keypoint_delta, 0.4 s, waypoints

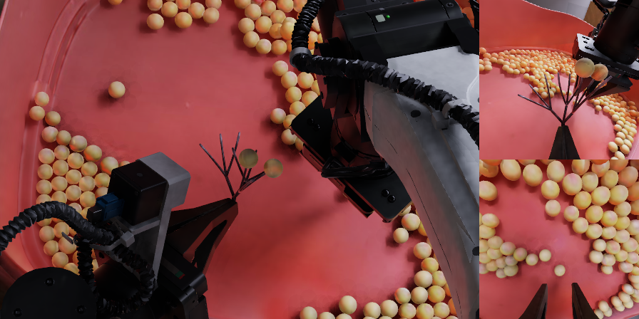R 84 750 222, 0 100 0, 69 0 -72, 24. L -23 715 183, 69 26 68, 72 -29 -63, 0. Camera 792, -1 95 30, 100 1 0

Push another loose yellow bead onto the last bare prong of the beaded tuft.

R498528499504500497498500504
